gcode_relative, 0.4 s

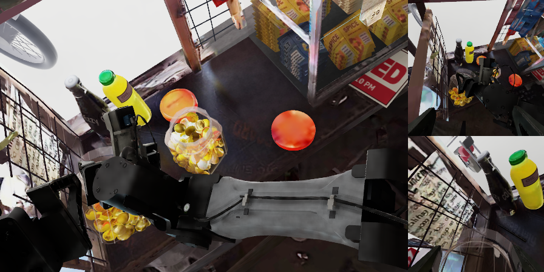R 315 206 199, 75 55 -36, 30 -77 -56, 81. L 175 199 425, 78 -10 -62, -4 -99 11, 92. Camera 16 -8 744, 46 7 -88, -24 -95 -21

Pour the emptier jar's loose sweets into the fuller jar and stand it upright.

T1 G91 G1 X-2.8 Y12.9 Z-9.5 A-8.8 B-14.0 C-1.1 S40.0
T2 G91 G1 X0.0 Y0.0 Z0.0 A0.0 B0.0 C0.0 S92.2
